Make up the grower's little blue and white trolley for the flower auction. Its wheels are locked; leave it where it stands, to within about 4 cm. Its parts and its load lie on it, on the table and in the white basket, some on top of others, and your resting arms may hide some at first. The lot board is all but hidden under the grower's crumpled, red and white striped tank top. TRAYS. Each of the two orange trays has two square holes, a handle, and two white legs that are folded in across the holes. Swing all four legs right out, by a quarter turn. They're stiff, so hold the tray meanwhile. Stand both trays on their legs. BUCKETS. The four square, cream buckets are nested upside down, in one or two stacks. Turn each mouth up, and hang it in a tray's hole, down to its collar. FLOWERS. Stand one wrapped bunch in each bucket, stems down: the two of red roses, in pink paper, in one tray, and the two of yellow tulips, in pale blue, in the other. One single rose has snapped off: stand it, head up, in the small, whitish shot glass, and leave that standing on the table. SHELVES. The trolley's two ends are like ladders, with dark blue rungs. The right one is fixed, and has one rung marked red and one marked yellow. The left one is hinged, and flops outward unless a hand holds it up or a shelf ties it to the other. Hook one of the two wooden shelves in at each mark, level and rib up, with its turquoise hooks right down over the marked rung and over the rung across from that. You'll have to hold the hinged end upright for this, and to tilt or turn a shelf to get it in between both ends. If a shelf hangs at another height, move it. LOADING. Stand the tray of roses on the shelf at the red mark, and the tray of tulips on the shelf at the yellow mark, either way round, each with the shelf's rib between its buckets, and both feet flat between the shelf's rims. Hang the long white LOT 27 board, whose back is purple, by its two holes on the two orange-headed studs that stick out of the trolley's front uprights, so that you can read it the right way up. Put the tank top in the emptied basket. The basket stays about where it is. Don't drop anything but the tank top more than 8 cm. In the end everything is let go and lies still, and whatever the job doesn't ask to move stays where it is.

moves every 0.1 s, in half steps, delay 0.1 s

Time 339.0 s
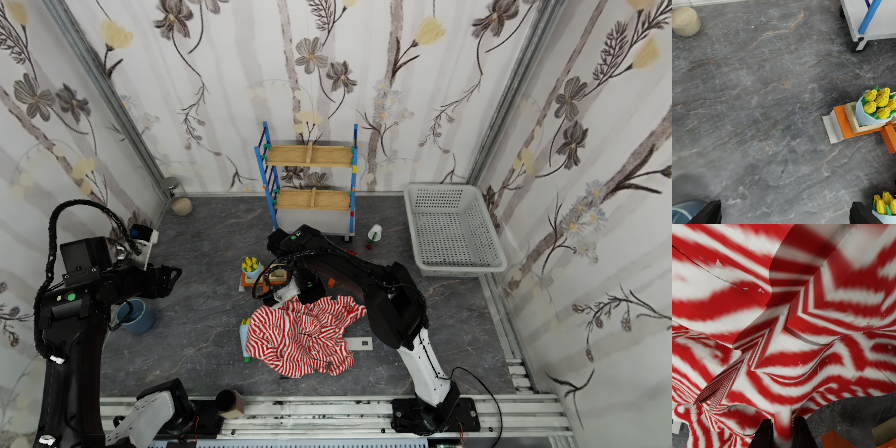C551 R481704348504600499461502592009 L399665345514571569598498482070

R497482501
hold
R502512501
R502512501
R502510501
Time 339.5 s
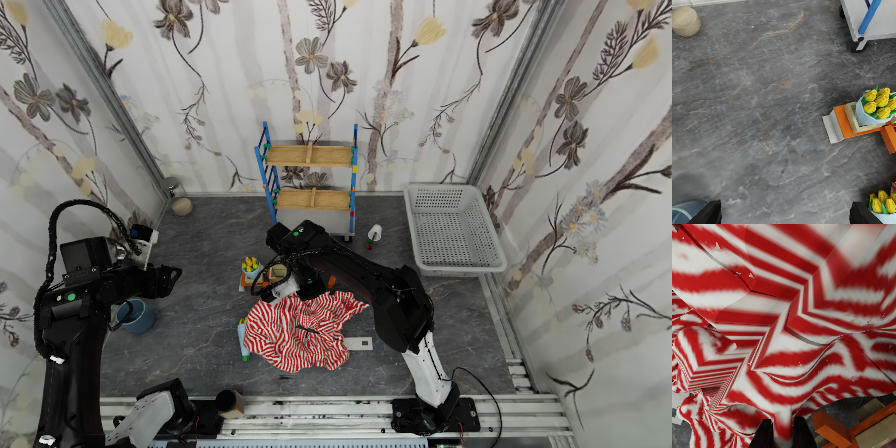C551 R480698348501600503461498592009 L399665345514571569598498482070

R502510501
R502510501
R502510501
R502510501
R502510501
R500508500
R500506500
R497504501
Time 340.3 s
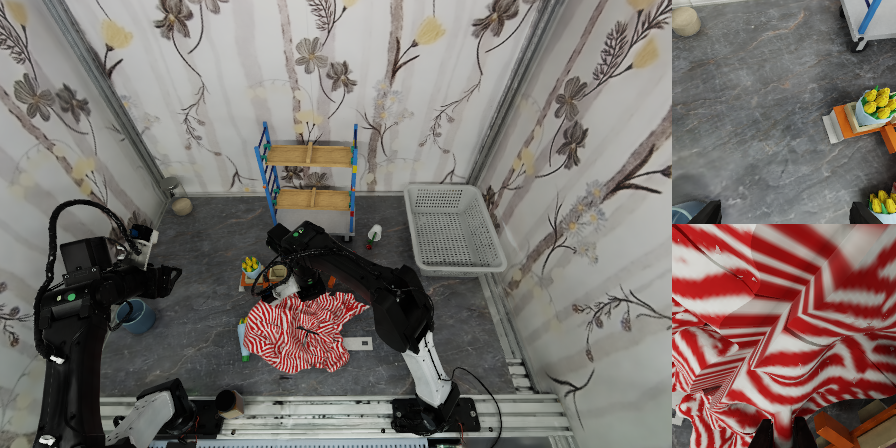C551 R480699348501600502461498592009 L399665345514571569598498482070

R497504501
R497504501
hold
hold
hold
hold
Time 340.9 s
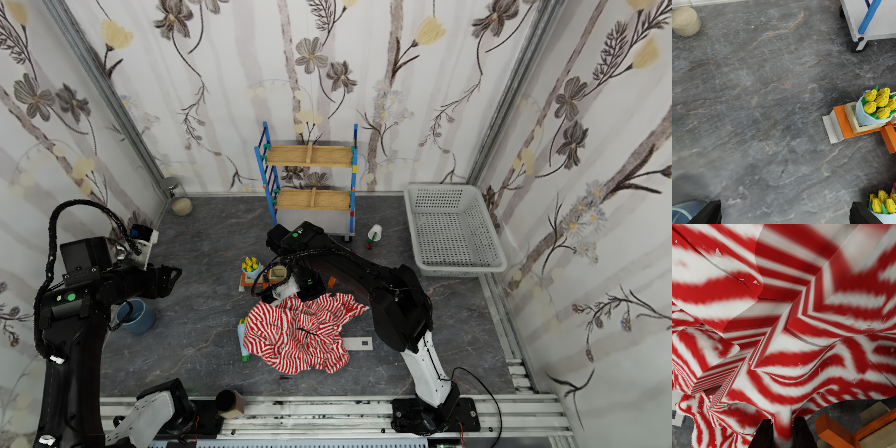C551 R480700348502600502461499592009 L399665345514571569598498482070

hold
R499496502
R498476506513500505492
R496454509527502509492
R502408505547502517492
R506362496563502526492
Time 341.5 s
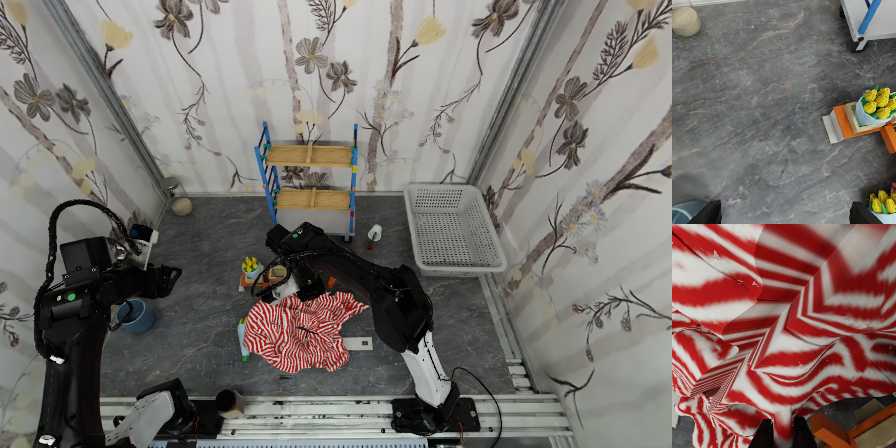C551 R480699349502600506461495592009 L399665345514571569598498482070

R507324494574502535492
R504312500581504540492
R502318512585508540492
R499326519589510541492
R496322524594512545492
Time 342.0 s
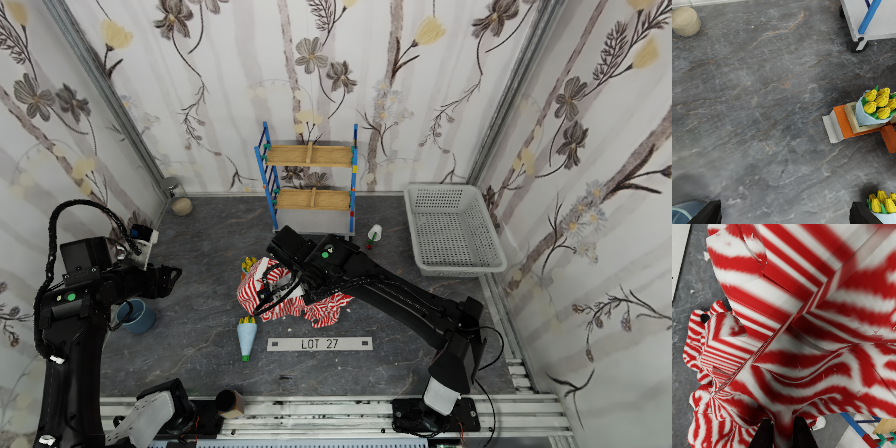C551 R481670344483587546464451580009 L399665345514571569598498482070

R498312525597512549492
R510316528593516547492
R524326531586520542492
R564374559565540527492
R597414584543556516492
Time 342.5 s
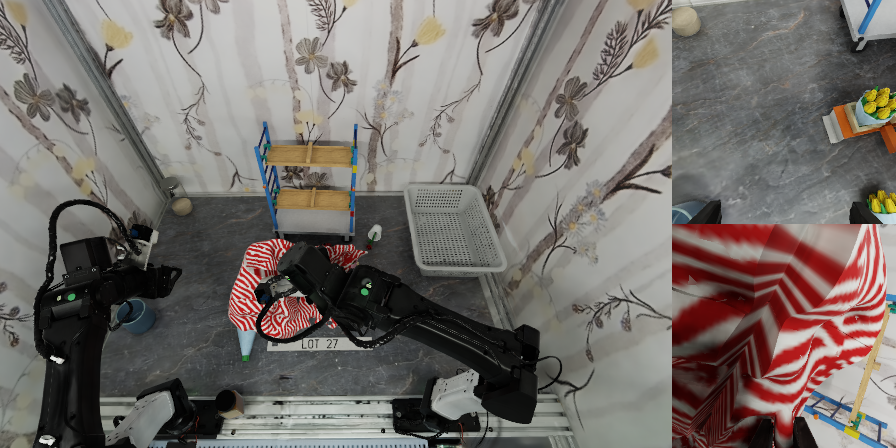C551 R482645345471552580478415548009 L399665345514571569598498482070

R627442600528572511492
R649458605520580508492
R654462592518582508492
R655460580518582508492
R662454565523580507492
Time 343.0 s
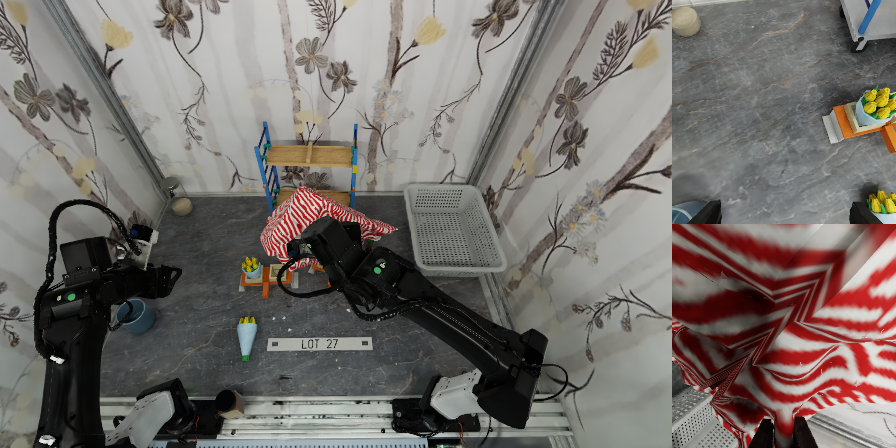C551 R506641363508543590495410544009 L399665345514571569598498482070

R666450554526580506492
R668448539526580504492
R665446530529580503492
R658446526530576500492
R654446525529572497492
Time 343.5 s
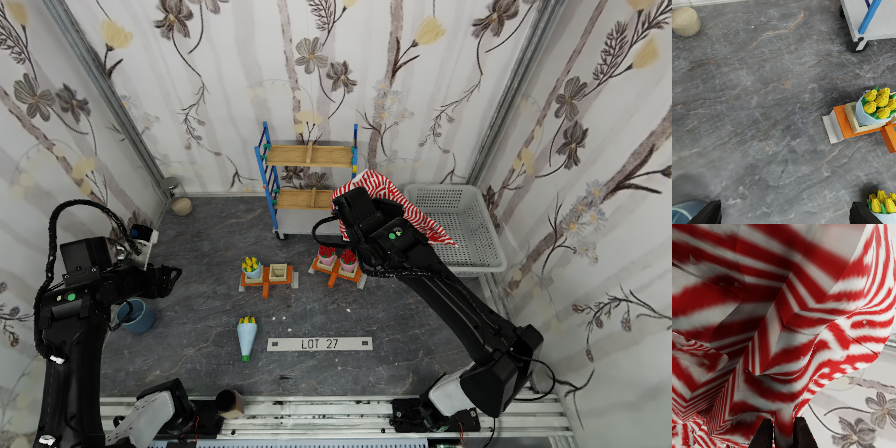C551 R537639374550537578512408536009 L399665345514571569598498482070

R630444556528564496492
R610442585527556498492
R602452609526550495492
R605464617524546495492
R621476611522544494492
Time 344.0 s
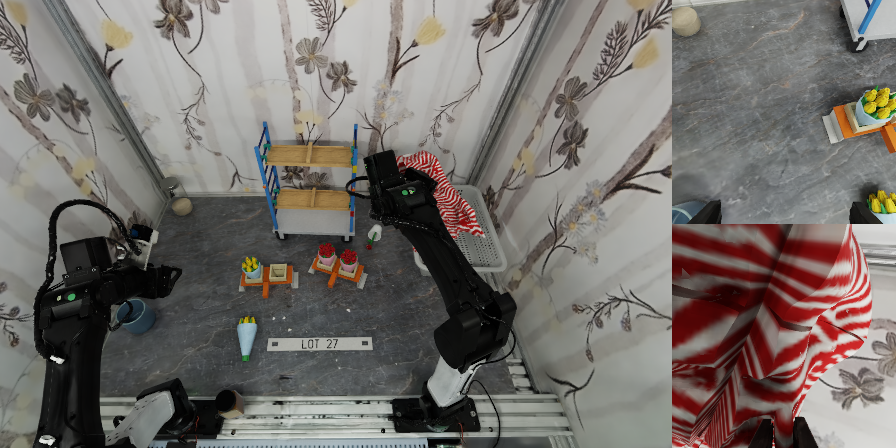C551 R561636391576532557521405525009 L399665345514571569598498482070

R632480605521544491492
R621480578521538491492
R604480556519534491492
R563472526518522492492
R533460505518514492492
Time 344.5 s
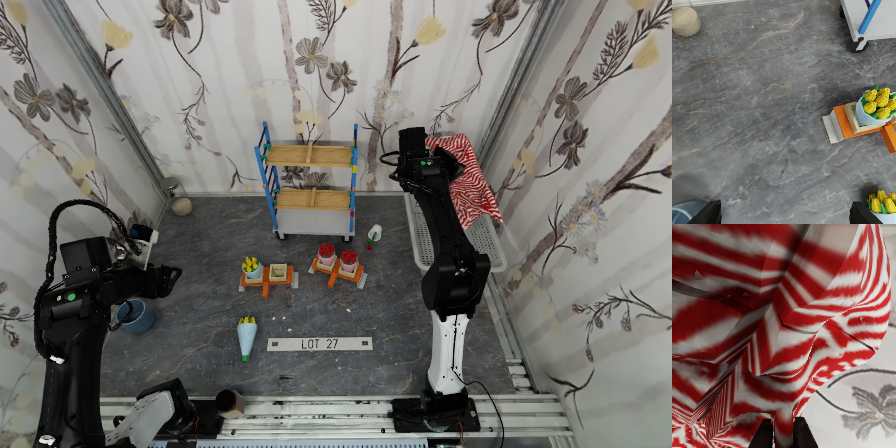C551 R585642411588529539524404517009 L399665345514571569598498482070

R510456491516508494492
R506454490518508494492
R506454490518508494492
R506454490518508494492
R504456491518508494492
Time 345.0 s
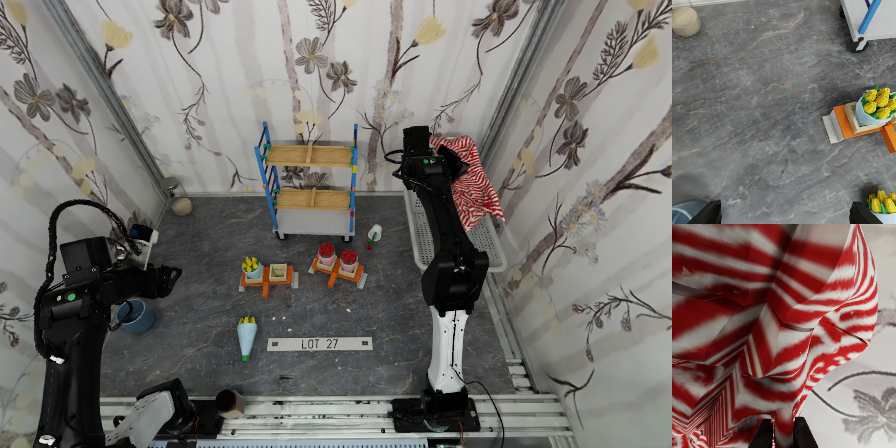C551 R587642412589528537523404516009 L399665345514571569598498482070

R504462491514506497492
R501472492510504498492
R500484494
R497494497
R497498497
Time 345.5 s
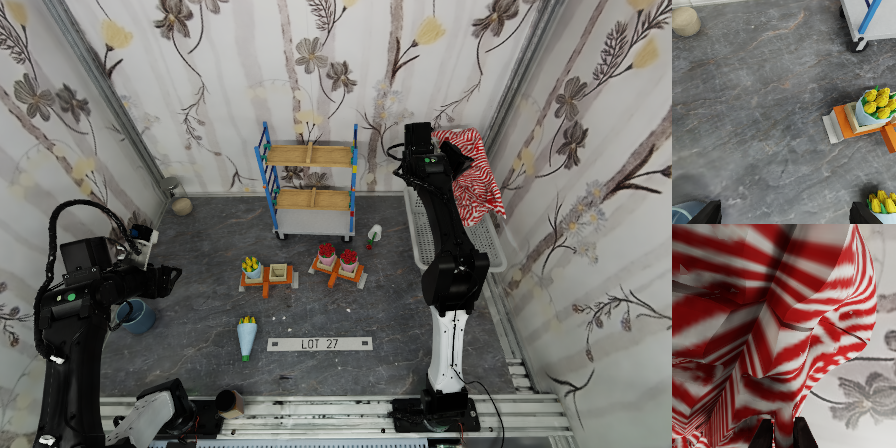C551 R588637412591523535521403509009 L399665345514571569598498482070

R497500497
hold
hold
hold
hold
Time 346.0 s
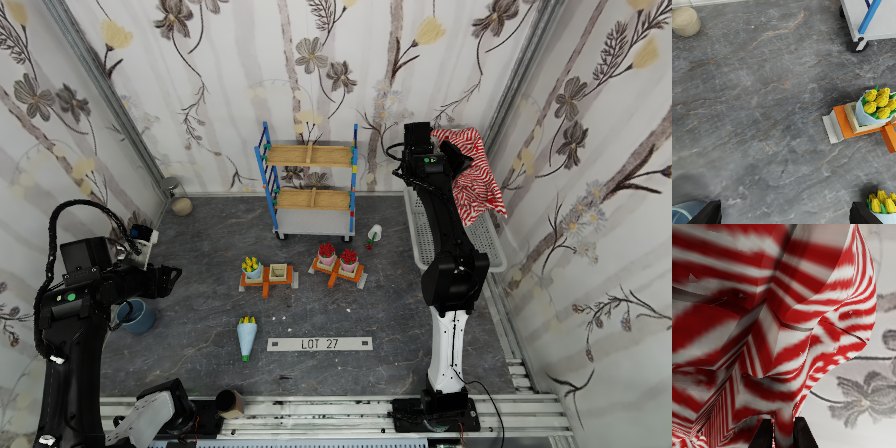C551 R587636411591523536521403508009 L399665345514571569598498482070

R500506500
R500508500
R501510503
R501508503
R499504502
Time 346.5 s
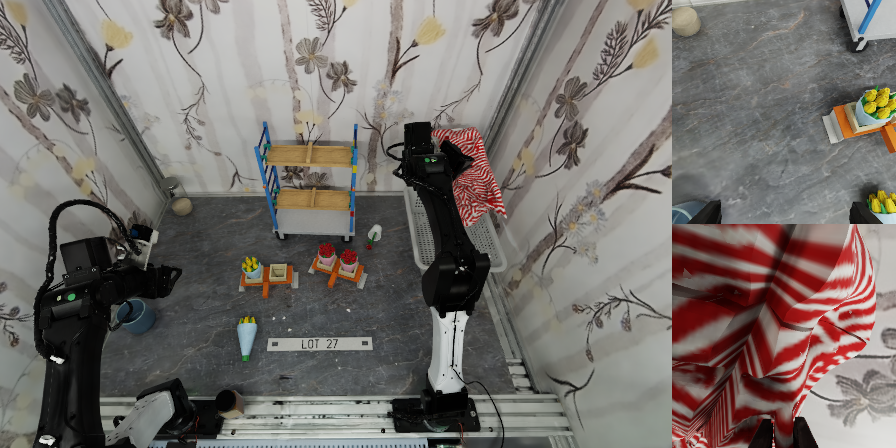C551 R587636411591523536521403508009 L399665345514571569598498482070

R501504503
R501504503
hold
hold
hold
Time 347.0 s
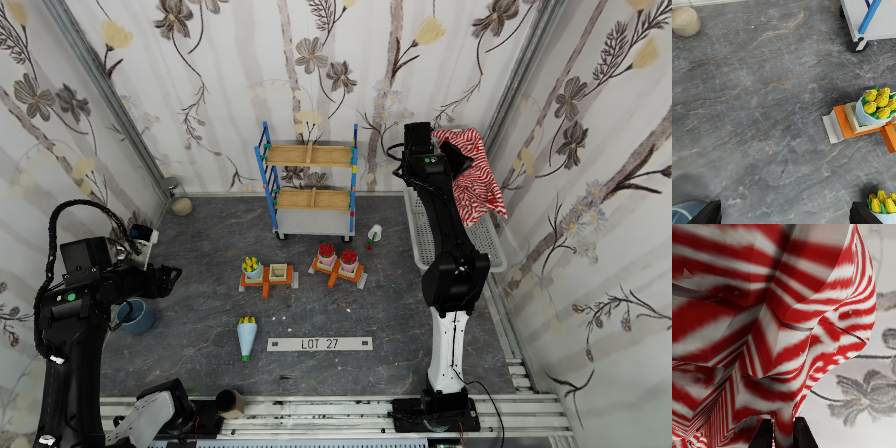C551 R587636411591523535521403509009 L399665345514571569598498482070

hold
hold
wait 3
R499516502504502502491
R500530504506504500492
R501564503506510502491
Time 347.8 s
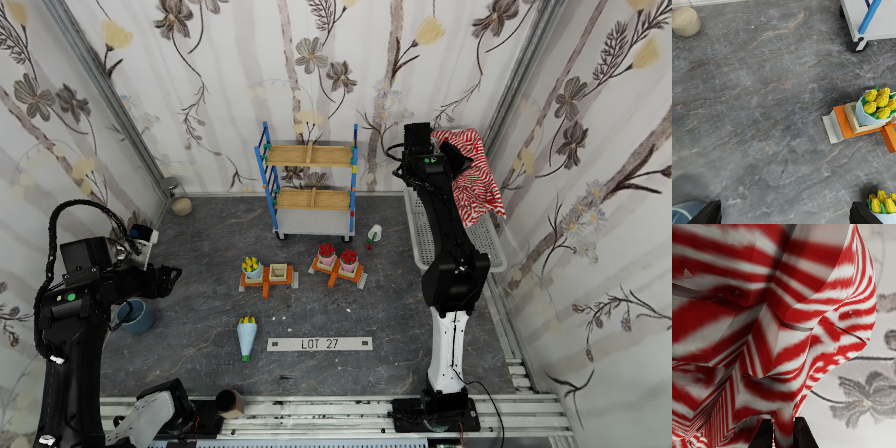C551 R587638411590523536521403509009 L399665345514571569598498482070

R502580501508514501492
R502588496510516502492
R502600496506518500491
R507600494506518500491
R510604498504518502491
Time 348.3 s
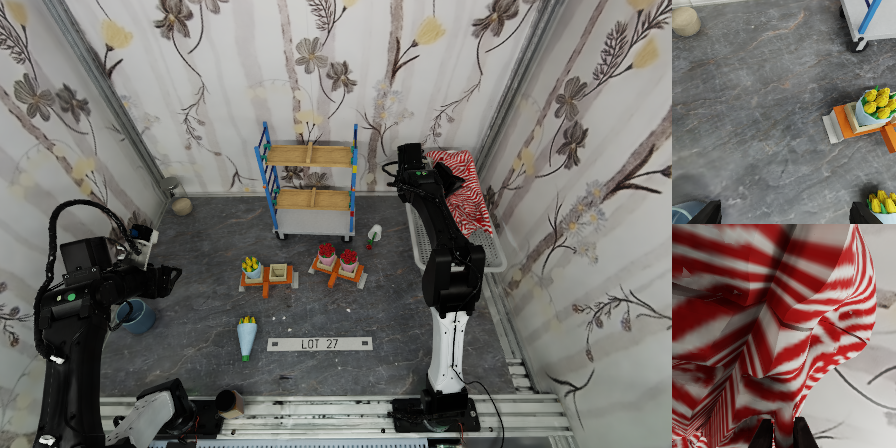C551 R588656411591527530526404509009 L399665345514571569598498482070

R526608494497518503491
R541604491492518508491
R554594484492518510492
R565590479492518514492
R566592477489516515492
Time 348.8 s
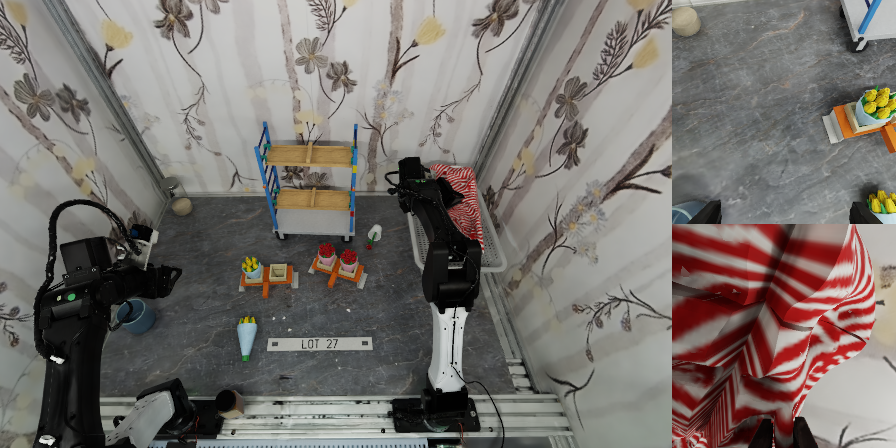C551 R593670409592532523532405504009 L399665345514571569598498482070

R560596480487516516492
R548592483486512514491
R538584486485510511491
R521568487484506506491
R510556491485502505492
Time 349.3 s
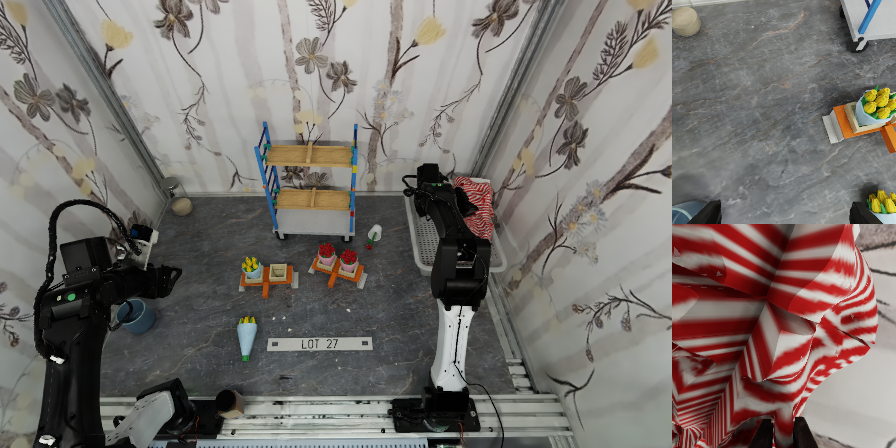C551 R604678406591538514539408499009 L399665345514571569598498482070

R502556494481500503492
R502554494481500503492
R502550494481500503492
R502550494482500501492
R502542494484500502492
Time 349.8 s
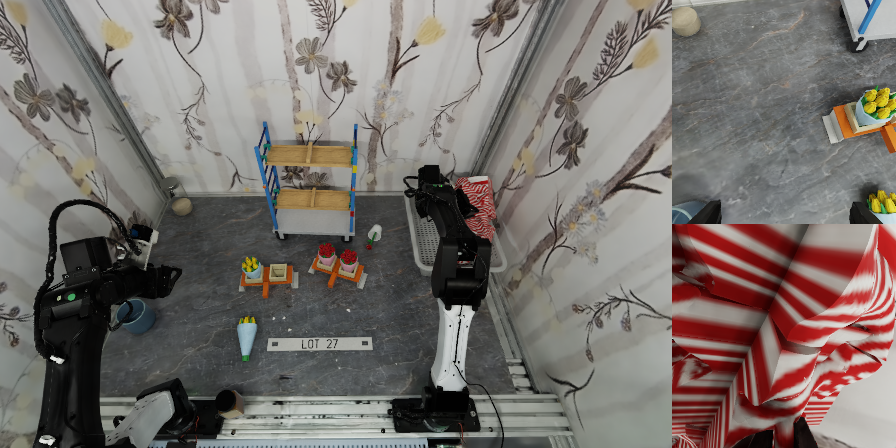C551 R604681406591540513540408500009 L399665345514571569598498482070

R503524493489500500492
R503506493
R504498495
R504496495
R503496497
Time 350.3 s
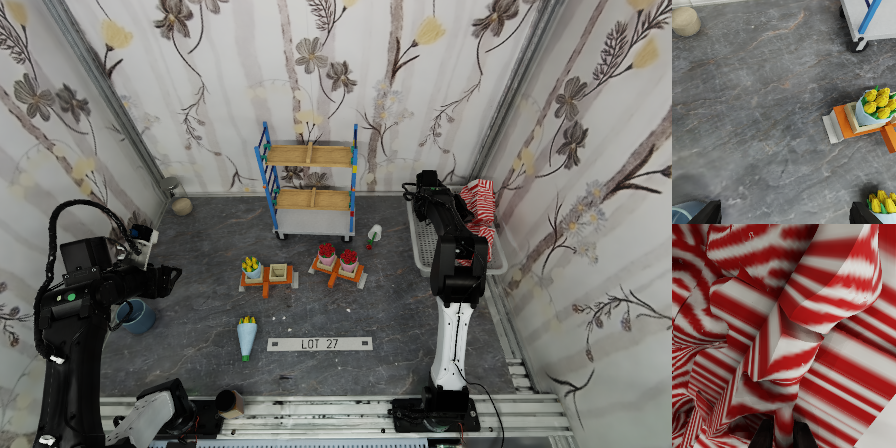C551 R604686405590541511541409505009 L399665345514571569598498482070

R501494498
R501494498
R500494500
R500494500
R500494500
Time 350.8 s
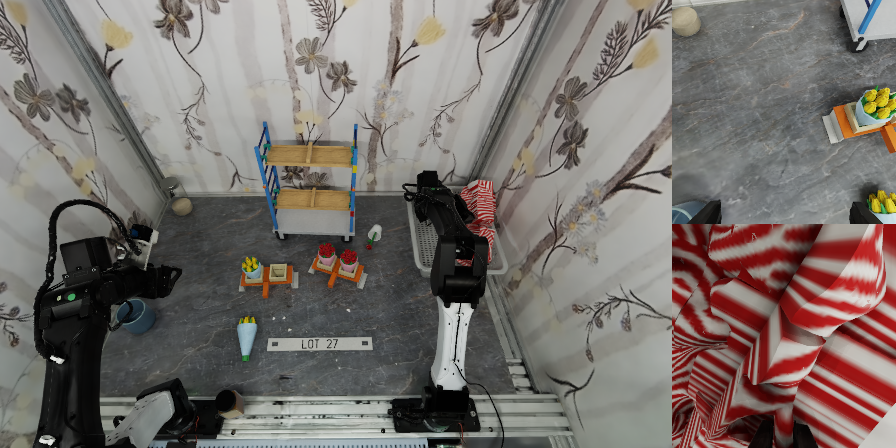C551 R604686405590541511541409506009 L399665345514571569598498482070

R500494500
R500494500
R500494500
R500494500
R500494500
R500494500
R500494500
R500494500
R500494500
R500494500
R486506492496500509492
R474518485490500518492
R450528486490500530492
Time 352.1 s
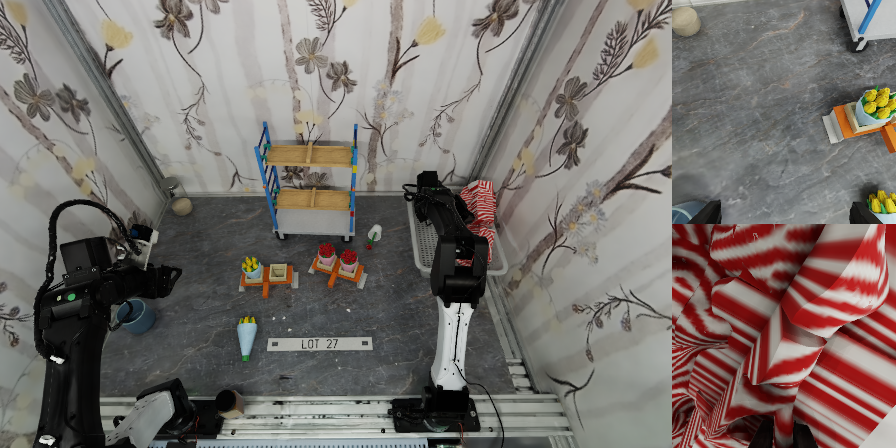C551 R604686404590542510541409508009 L399665345514571569598498482070

R430538492491500542492
R418546505494500545492
R416560510495500543492
R438558509495500533492
R460546507499500523492
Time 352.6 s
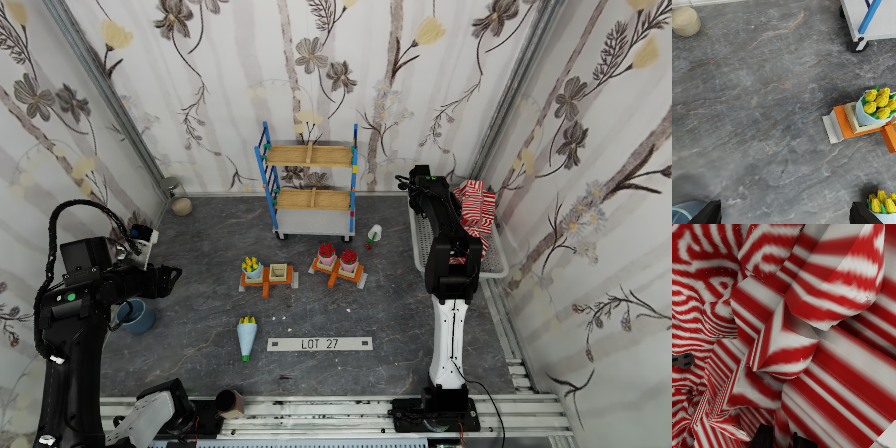C551 R595687404582556509556417509009 L399665345514571569598498482070

R475538507499502517492
R481534509501500513492
R481532509501500513492
R481534509501500513492
R481534509499500513492
